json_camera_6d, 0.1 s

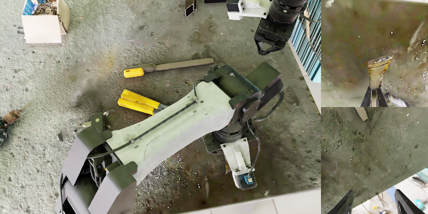R 249 -155 722, -1 40 92, 43 -82 37, 63. L 146 86 690, 14 44 88, -96 27 2, 9. Camera 718, -14 -46 -88
{"right": {"position": [0.249, -0.155, 0.722], "rotation": [-0.902, -0.400, 0.163, 0.432, -0.823, 0.369], "gripper": 0.063}, "left": {"position": [0.146, 0.086, 0.690], "rotation": [0.230, 0.854, -0.466, -0.962, 0.271, 0.021], "gripper": 0.009}}

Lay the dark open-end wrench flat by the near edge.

{"right": {"position": [0.249, -0.155, 0.722], "rotation": [-0.902, -0.400, 0.163, 0.432, -0.823, 0.369], "gripper": 0.064}, "left": {"position": [0.151, 0.104, 0.711], "rotation": [0.192, 0.854, -0.483, -0.973, 0.229, 0.018], "gripper": 0.000}}
